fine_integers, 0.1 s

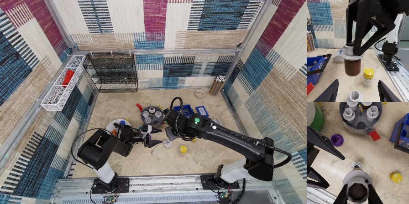R 220 -37 213, 41 22 -89, 47 -88 1, 30. L 213 23 166, -1 -100 4, -100 1 2, 63. Camera -113 60 882, 63 -1 -78, -3 -100 -1
21985,-3699,21286,-28574,-7180,-7073,3039,21342,2347,16633,11787,-11739,12079,6339

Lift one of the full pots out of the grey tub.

21544,-4392,21646,-28453,-7045,-7351,1507,21888,1088,16952,11774,-11678,12326,6429
